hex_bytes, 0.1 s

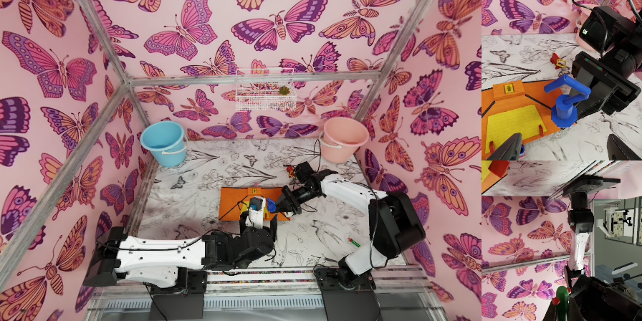R 104 682 319, -90 26 -36, 36 -4 -93, 7. L 71 627 278, 45 36 82, 89 -22 -40, 69. Camera 872, -1 78 63, 100 2 0

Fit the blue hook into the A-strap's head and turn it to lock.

800800800800800800FFF8088018597FF811814A75
